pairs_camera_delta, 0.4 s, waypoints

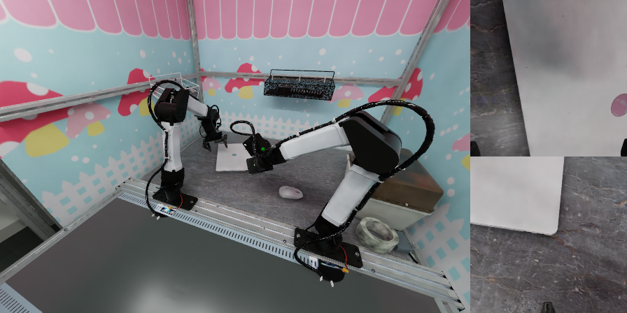R 97 46 764, -5 16 99, 98 -19 8, 0. L -100 -50 999, 29 71 64, 96 -22 -18, 100. Camera 554, 0 -84 -54

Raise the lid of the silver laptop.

R: position x=-65 y=-2 z=+20 rotation rx=+3.3 ry=-4.6 rz=-9.1 | L: position x=+1 y=+10 z=-4 rotation rx=-10.3 ry=-0.3 rz=-1.7
